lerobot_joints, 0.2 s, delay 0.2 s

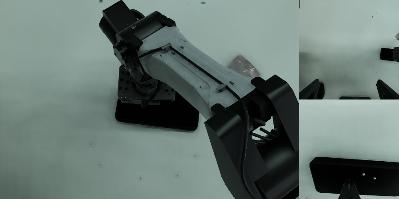R joints 37 122 90 -59 0 37, 316 9 30, -2 0 -100, 0 -100 0, 2. L joints 14 77 97 -85 6 12, 270 278 308, 45 0 -89, 1 -100 0, 95. Camera 49 -6 790, 33 1 -94, 4 -100 0
{"right_j1.pos": 36.9, "right_j2.pos": 122.0, "right_j3.pos": 90.5, "right_j4.pos": -59.3, "right_j5.pos": -0.4, "right_j6.pos": 36.9, "right_grip.pos": 3, "left_j1.pos": 14.2, "left_j2.pos": 76.7, "left_j3.pos": 97.1, "left_j4.pos": -84.6, "left_j5.pos": 6.3, "left_j6.pos": 11.5, "left_grip.pos": 100}

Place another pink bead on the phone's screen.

{"right_j1.pos": 36.2, "right_j2.pos": 122.0, "right_j3.pos": 90.5, "right_j4.pos": -59.1, "right_j5.pos": -0.2, "right_j6.pos": 35.8, "right_grip.pos": 0, "left_j1.pos": 14.2, "left_j2.pos": 76.7, "left_j3.pos": 97.1, "left_j4.pos": -84.6, "left_j5.pos": 6.3, "left_j6.pos": 11.5, "left_grip.pos": 100}
